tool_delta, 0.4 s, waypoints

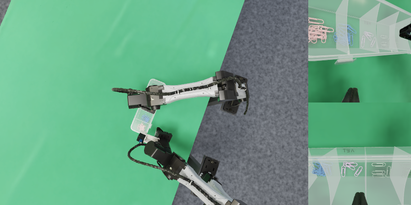R -20 877 72, -7 100 -1, 40 4 92, 2. L 17 879 -59, -17 77 61, 32 -54 78, 2. Camera 961, 0 100 8, 100 0 0

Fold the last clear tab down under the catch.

R484503506497495499499 L501502497499502500499
